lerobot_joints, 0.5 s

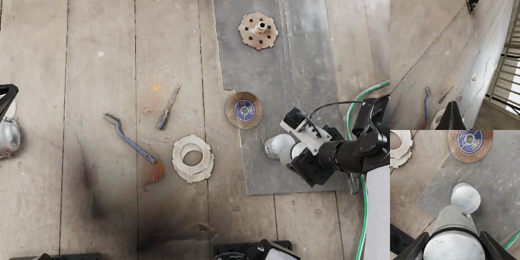R joints -26 81 68 -73 -9 -67, 236 -311 140, 12 12 -98, 66 -75 -1, 67. L joints 26 83 61 -33 45 -44, 364 277 184, 67 -46 -59, 48 -34 81, 0. Camera 178 21 767, 18 -15 -97, -3 -99 15
{"right_j1.pos": -25.9, "right_j2.pos": 80.9, "right_j3.pos": 68.4, "right_j4.pos": -73.3, "right_j5.pos": -8.7, "right_j6.pos": -67.2, "right_grip.pos": 73, "left_j1.pos": 25.7, "left_j2.pos": 82.6, "left_j3.pos": 61.4, "left_j4.pos": -33.3, "left_j5.pos": 45.3, "left_j6.pos": -44.3, "left_grip.pos": 0}

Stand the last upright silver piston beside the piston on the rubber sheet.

{"right_j1.pos": -35.3, "right_j2.pos": 91.9, "right_j3.pos": 80.1, "right_j4.pos": -74.8, "right_j5.pos": -10.2, "right_j6.pos": -73.5, "right_grip.pos": 29, "left_j1.pos": 25.7, "left_j2.pos": 82.6, "left_j3.pos": 61.4, "left_j4.pos": -33.3, "left_j5.pos": 45.3, "left_j6.pos": -44.3, "left_grip.pos": 0}
